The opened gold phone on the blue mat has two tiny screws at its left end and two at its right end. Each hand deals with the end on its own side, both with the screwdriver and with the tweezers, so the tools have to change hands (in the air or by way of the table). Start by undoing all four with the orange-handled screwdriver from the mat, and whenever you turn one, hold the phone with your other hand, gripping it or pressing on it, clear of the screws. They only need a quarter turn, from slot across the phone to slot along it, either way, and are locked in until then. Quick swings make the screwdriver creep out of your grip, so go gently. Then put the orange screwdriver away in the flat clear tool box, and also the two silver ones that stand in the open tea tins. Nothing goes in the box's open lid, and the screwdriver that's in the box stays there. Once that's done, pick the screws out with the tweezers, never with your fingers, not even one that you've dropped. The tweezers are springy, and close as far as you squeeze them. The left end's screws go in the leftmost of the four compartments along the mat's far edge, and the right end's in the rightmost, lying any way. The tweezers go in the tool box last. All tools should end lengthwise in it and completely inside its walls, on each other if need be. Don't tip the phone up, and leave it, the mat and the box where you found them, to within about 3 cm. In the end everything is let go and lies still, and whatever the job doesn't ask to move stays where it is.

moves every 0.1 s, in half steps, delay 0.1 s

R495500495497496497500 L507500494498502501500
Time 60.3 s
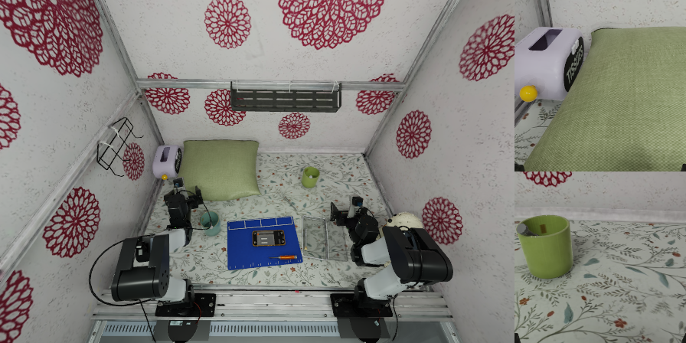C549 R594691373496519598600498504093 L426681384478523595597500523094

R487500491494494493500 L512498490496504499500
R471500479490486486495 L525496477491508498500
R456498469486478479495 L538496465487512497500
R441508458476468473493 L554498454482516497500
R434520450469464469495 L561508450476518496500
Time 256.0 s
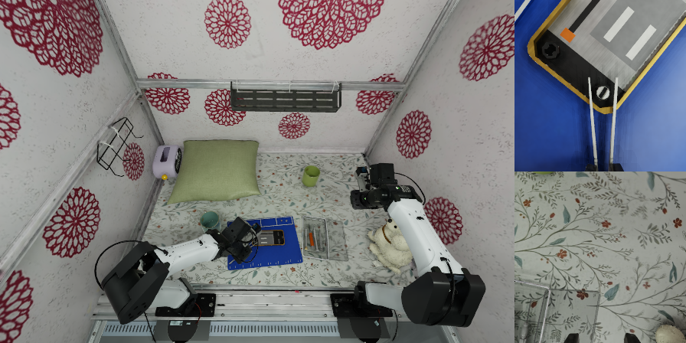C549 R596670362502587549600494505027 L493713331533591527566498425010

L495504497499498502495
L495504497499498502495
L495504497499498502495
L495504497499500502495
L495504497499500502495
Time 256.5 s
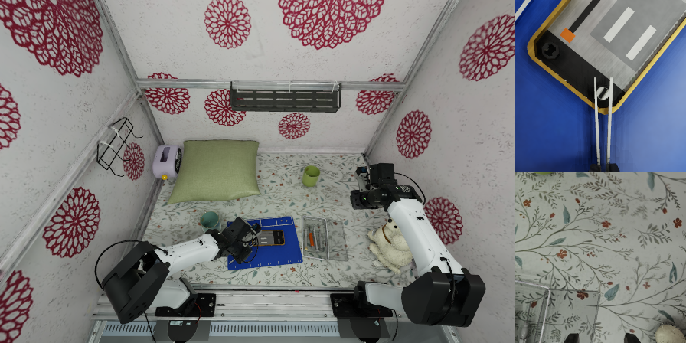C549 R596670362502587549600494505027 L493713331533591527566498425006

L495504497499500502495
L498494499502500499508
L501486502503500497500
L500478500507500494500
L501470502510500491500
L502466501511500489500
L500470500509500489500
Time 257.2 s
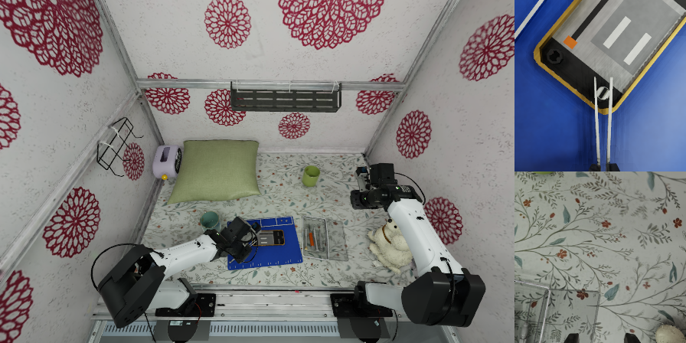C549 R596670362502587549600494505027 L493710331535589529566498425006

L497480497506500492500
L495486495505500495500
L489496499503494497500
L484502502502490499500
L472508510502478499500
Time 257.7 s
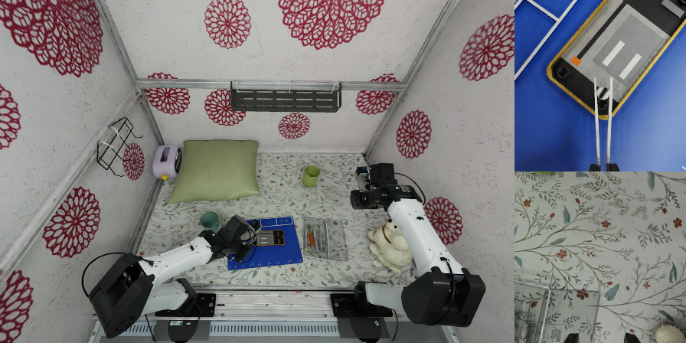C549 R596670362502587549600494505027 L494706332539586533566499425006

L462508521502466499500
L454510529502456499500
L449506539503448497500
L446508544503444497500
L444508545503442497500
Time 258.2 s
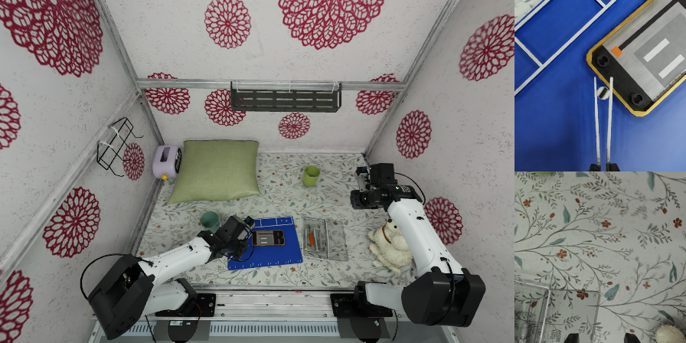C549 R596670362502587549600494505027 L488707336531587539580498440006

L446508546504442499500
L446510544504442499500
L460506534506456498500
L466504534508462498500
L470504533508466498500
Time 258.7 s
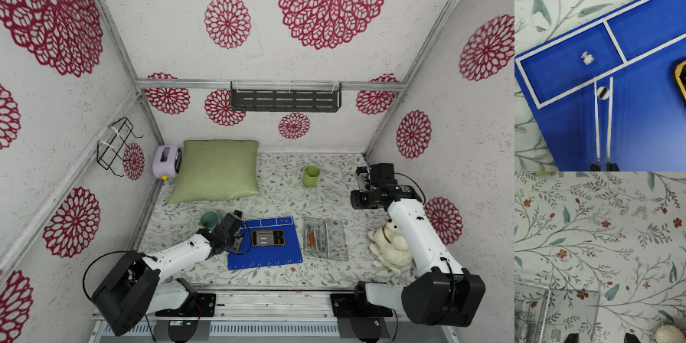C549 R596670362502587549600494505027 L480709342518587546594498467006

L473506528506472498500
L477510523506478498500
L483510519508484498500
L486512516506486498500
L485516513506490500500
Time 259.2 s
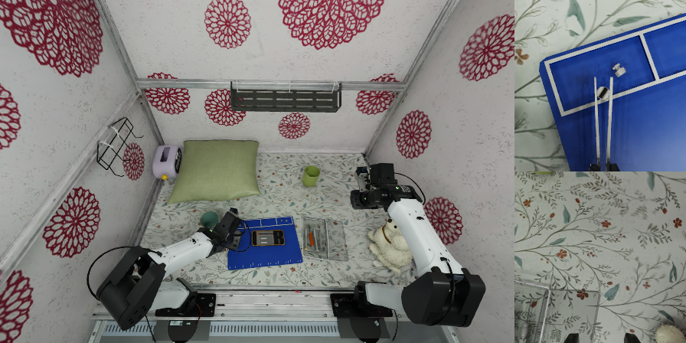C549 R596670362502587549600494505027 L477711345513587548598498479006

L486520508504492501500
L485520506504494501500
L485518506504494501500
L485518504504494501500
L485514504502494501500
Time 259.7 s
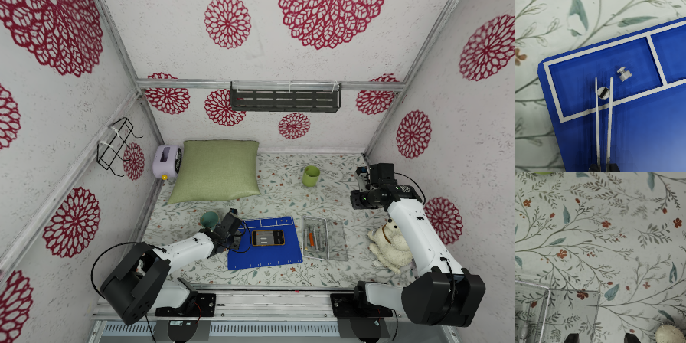C549 R596670362502587549600494505027 L477713346512586549598497480006

L485510504502494501500
L485508504503494503500
L484508502503494503500
L486508502503494503500
L486508502
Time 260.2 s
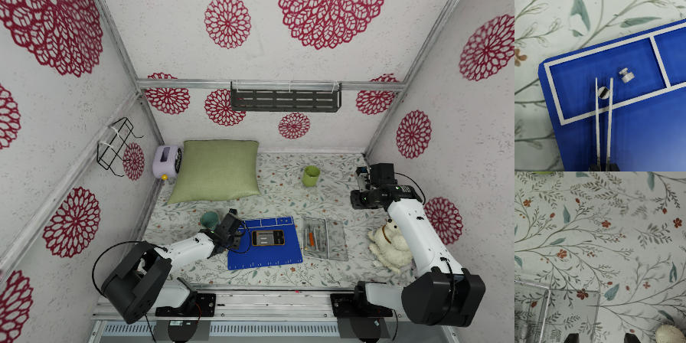C549 R596670362502587549600494505027 L477713346512586550598497481006

L487508499
L489508497
L492508494
L494508493
L494508493
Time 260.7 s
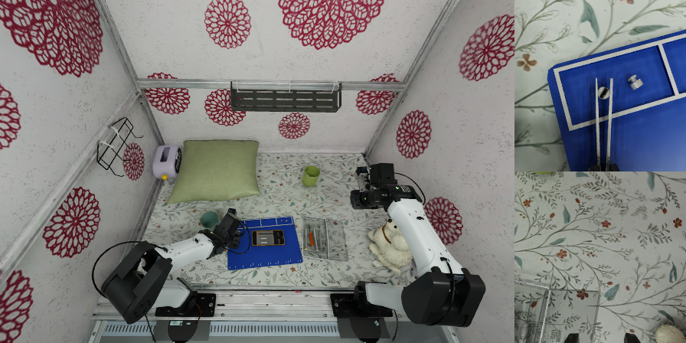C549 R596670362502587549600494505027 L476713347511585552598498483006

L495506491
L495506491496500501514
L496506493
L496504495496502501496
L496504495496502501491
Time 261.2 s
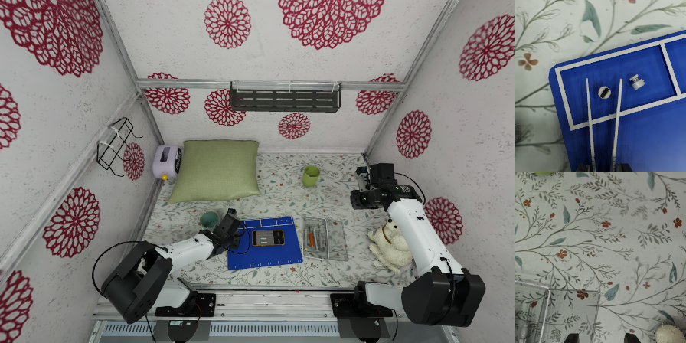C549 R596670362502587549600494505027 L476714347510585552599498483016

L502504493
L508504492496504499500
L506504492
L506502492
L506502492
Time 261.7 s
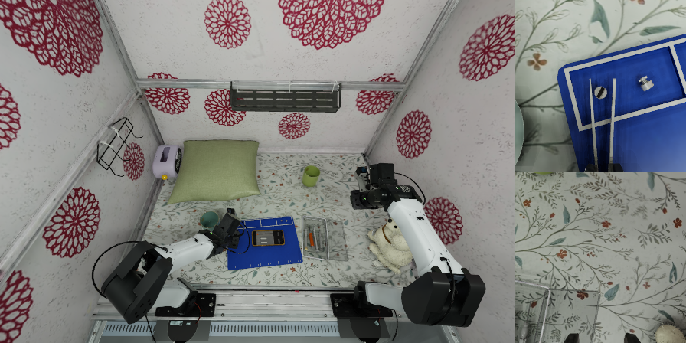C549 R596670362502587549600494505027 L475714348509585553599499484010

L506502492
L505502495
L503502495
L503502495
L501502496
L501502496
L501502496
L501502496
L504492499501502498500
L505484503505502495500
L505472503510502491500
L505460505515500487500
L505452511521500486500
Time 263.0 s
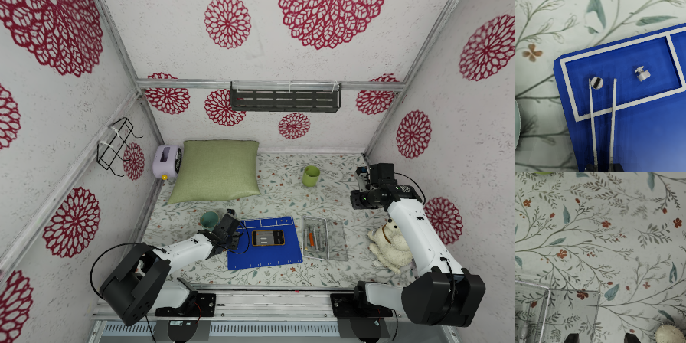C549 R596670362502587549600494505027 L475714345511586550599498483010

L509442525527498486500
L514438534531498485500
L515440537531496485500
L525448537527496486500
L537452535526496489500
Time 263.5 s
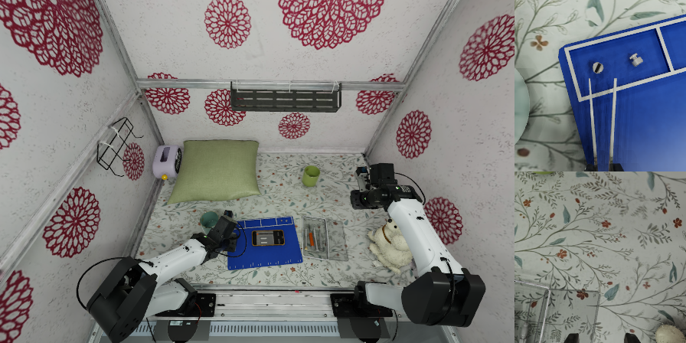C549 R596670362502587549600494505027 L474710343514584552598495482010

L564452536523496487500
L587446542523494487500
L579440551525490487500
L585432557527486484500
L588436554526484482500
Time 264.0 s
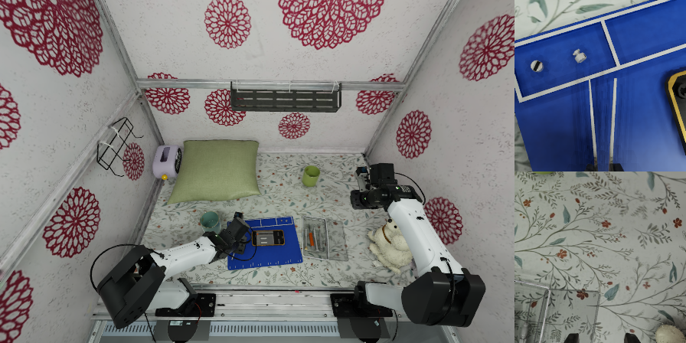C549 R596670362502587549600494505027 L484710341516586549597495478010

L593440551524486483500
L599442549524486483500
L601442549524486481500
L598444547524486481500
L600444547522486481500
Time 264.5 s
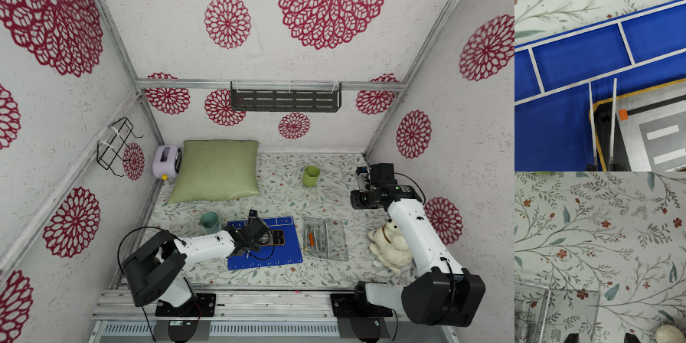C549 R596670362502587549600494505027 L500709343516586549598494479010

L604446544522486481500
L602446544522486481500
L603448542520488482500
L603450542520486482500
L601450540520488482500
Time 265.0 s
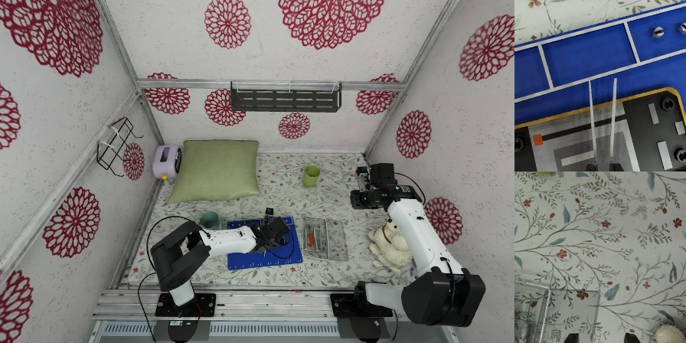C549 R596670362502587549600494505027 L516707344516586549598493481010

L604452537519488480500
L603452536518488483500
L601452536518488483500
L603452536518490483500
L603452534518490483500
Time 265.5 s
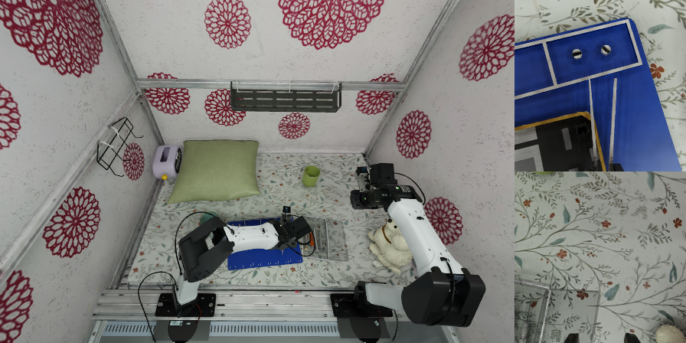C549 R596670362502587549600494505027 L533706345517586549598491482010

L598454533516490483500
L602454532516490483500
L600456530516490483500
L598456531516490483500
L570460528517490485500
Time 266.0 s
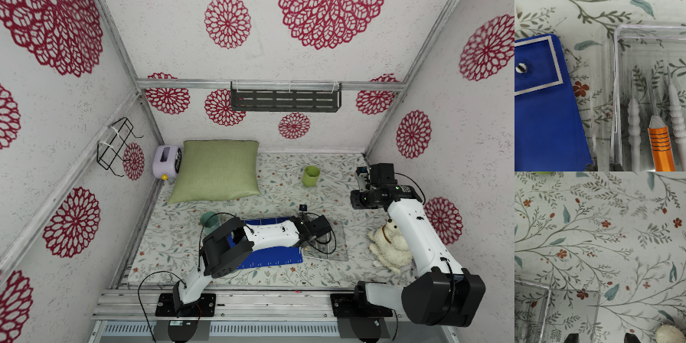C549 R596670362502587549600494505027 L550705347518586548598489483010

L560460529517490485500
L556460528517492485500
L562458530517492485500
L562458528518492483500
L553458527519492484500
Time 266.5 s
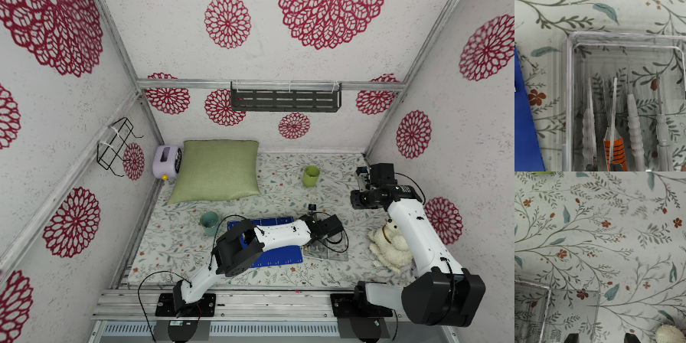C549 R596670362502587549600494505027 L558705347517586548598489485010

L547460526517492485500
L545458527519494484500
L545458529519494484500
L545460527519494484500
L547458528518494483500
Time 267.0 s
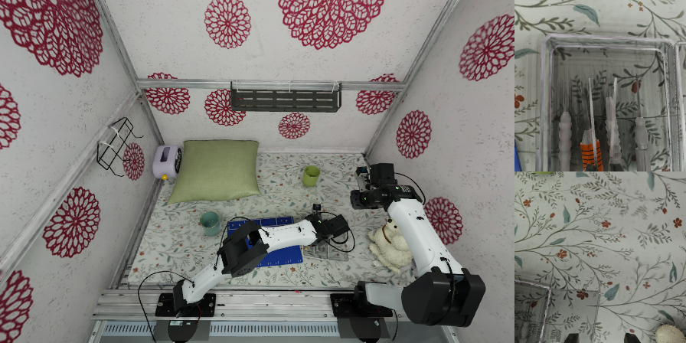C549 R596670362502587549600494505027 L562705347517586547598489485010

L541460528518494483500
L535460528519494484500
L530460527519494484500
L530460527518494483500
L530460527518494483500
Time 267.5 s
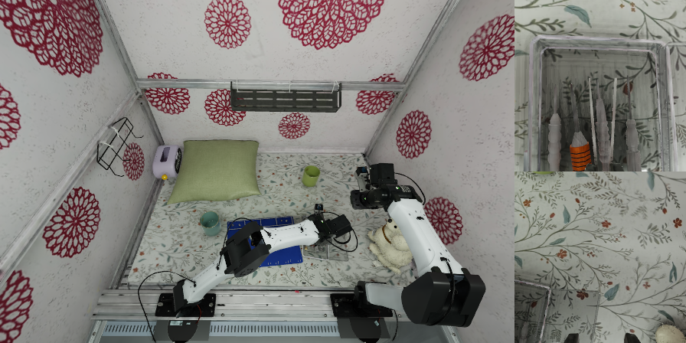C549 R596670362502587549600494505027 L564705347517587547598489485010

L532460526518494483500
L532460526518494483500
L529466521514496484500
L521478515509496489500
L511488509504498493500
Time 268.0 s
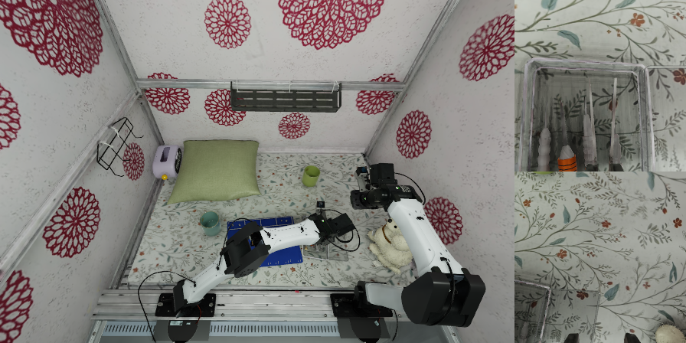C549 R596670362502587549600494505027 L566701350520582553598485487010

L507494504
hold
hold
L498504499
L498504499
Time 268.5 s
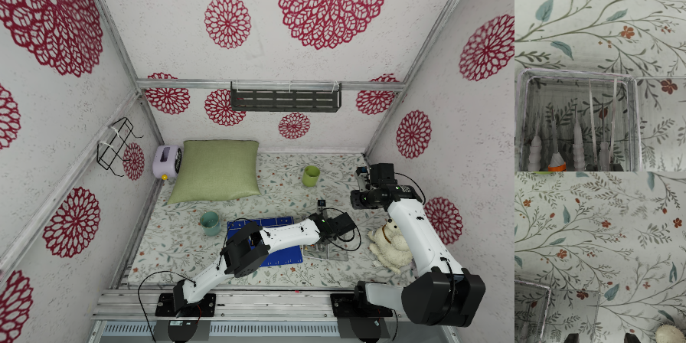C549 R596670362502587549600494505027 L568700351522581555598482487010

L498504499
L498504499
L498504499
L498504499
L498504499
L498504499
L497504497
L497504497
L497504497
L498504499
L498508499
L499512498499498502500
L499524498499496502500
L501536498498492501500
L502544499498490501500
L504546499498490501500
L506536498500492500500
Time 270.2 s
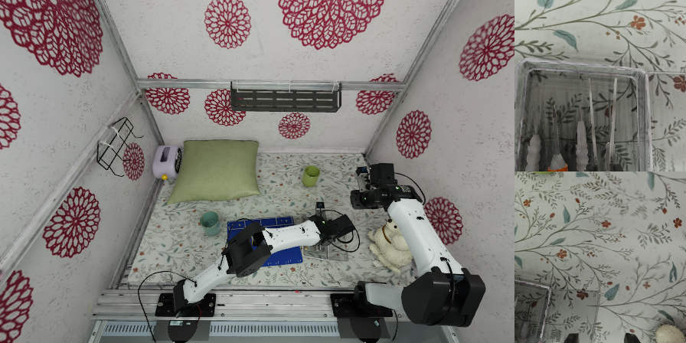C549 R596670362502587549600494505027 L568705350520582554598483490010

L506526498500492500500
L508510500501494498500
L509500502503496497500
L509494504
L507494504
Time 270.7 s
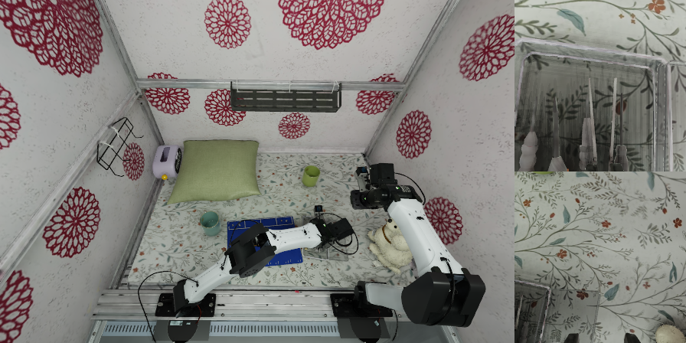C549 R596670362502587549600494505027 L567710350517583553598484493010

L507494504503498497512
L507494504503498497512
L507496502504498499507
L505496503
hold
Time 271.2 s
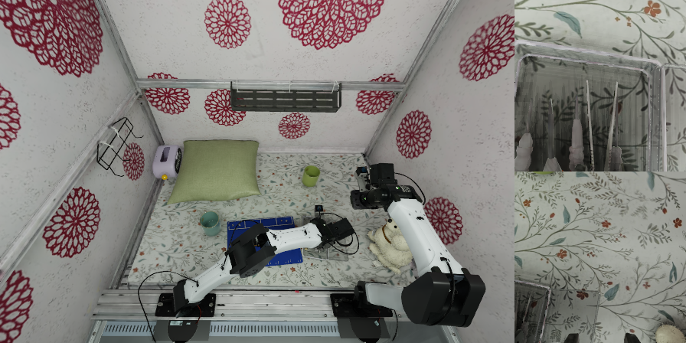C549 R596670362502587549600494505027 L568709350518583553598483494022

hold
L496488501
L496478499
L490454493500500500506
L481434484500500500506
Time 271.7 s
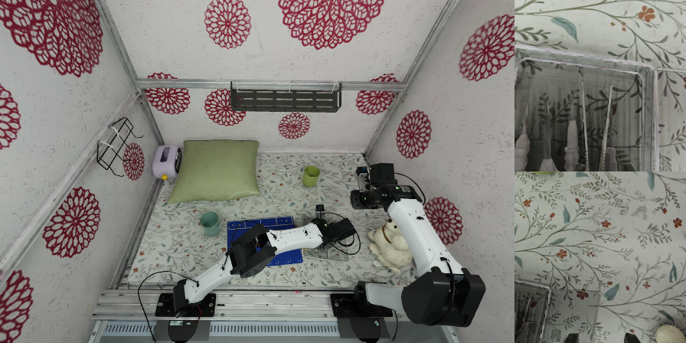C549 R596670362502587549600494505027 L569708350518582554598483494023

L466412468500500500517
L455384457501500498515
L446370449501500496521
L442380448501500496514
L447416459499500498512
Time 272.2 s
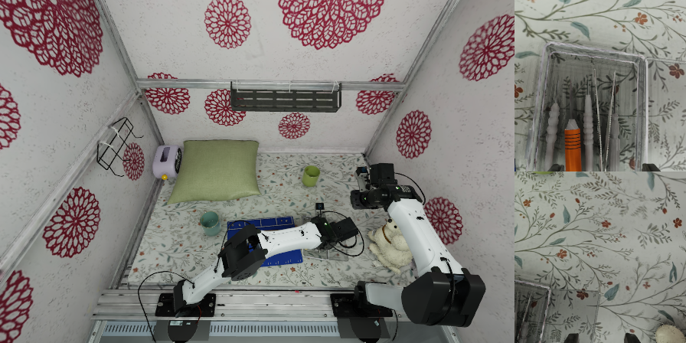C549 R596670362502587549600494505027 L564694344518582554598483494051

L452448468499500502505
L464474481
L474484489
L479482493
L484480494
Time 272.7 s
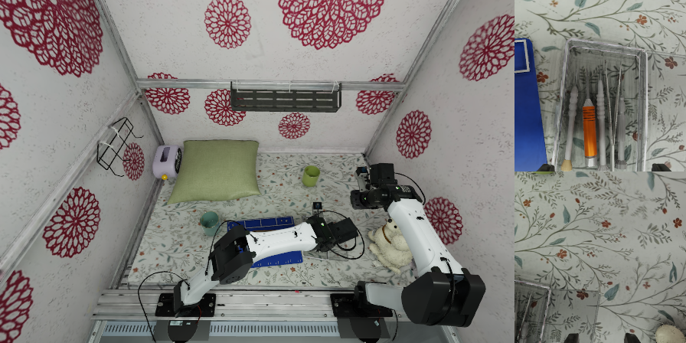C549 R596670362502587549600494505027 L559688340518582554598483494059

L484478496
L484478496
L488480495
L493484498
L496494499
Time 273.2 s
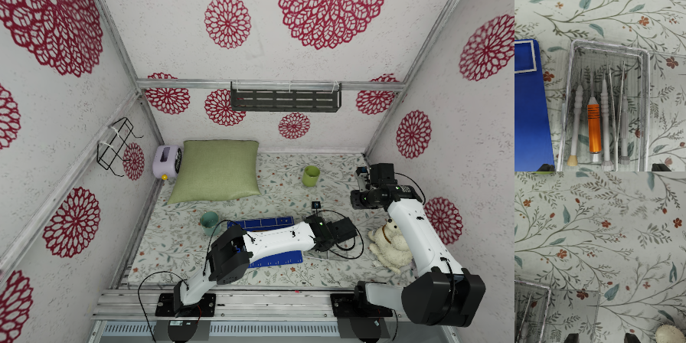C549 R596670362502587549600494505027 L558685339518582554598483494059

hold
L498506501
hold
hold
hold
